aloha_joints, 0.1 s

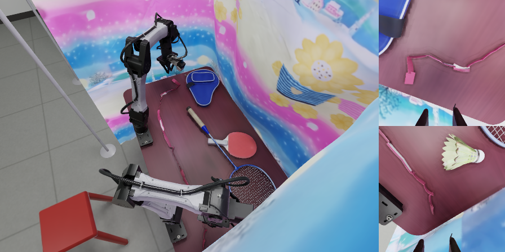R joints -34 64 61 -84 -1 -87, 137 -320 175, 6 -2 -100, 80 -59 6, 22. L joints 44 110 100 -87 6 107, 248 452 158, -2 -15 -99, -88 -47 9, 22. Camera 17 -389 956, 20 49 -85, 92 -39 0
[0.773, 1.912, 1.741, -1.525, 0.100, 1.862, 0.24, -0.595, 1.114, 1.069, -1.471, -0.012, -1.521, 0.24]

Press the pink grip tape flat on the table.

[0.781, 1.880, 1.769, -1.518, 0.135, 1.847, 0.24, -0.586, 1.120, 1.084, -1.476, 0.011, -1.488, 0.24]
